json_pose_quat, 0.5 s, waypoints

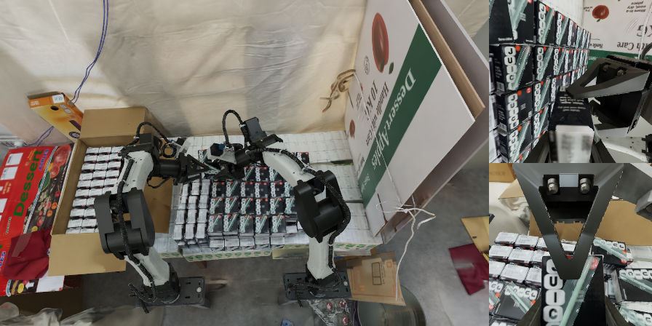R 347 80 160, -10 85 -52, 99 11 -1, 48. L 340 120 170, 11 -89 -43, 9 -43 90, 33. Camera -81 3 967, 49 -2 -87, -4 -100 0
{"right": {"position": [0.347, 0.080, 0.160], "rotation": [0.369, -0.581, -0.648, -0.325], "gripper": 0.048}, "left": {"position": [0.340, 0.120, 0.170], "rotation": [0.532, 0.844, 0.068, 0.024], "gripper": 0.033}}

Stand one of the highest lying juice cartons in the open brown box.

{"right": {"position": [0.347, 0.080, 0.161], "rotation": [0.373, -0.580, -0.649, -0.321], "gripper": 0.068}, "left": {"position": [0.341, 0.119, 0.170], "rotation": [0.536, 0.842, 0.066, 0.027], "gripper": 0.026}}
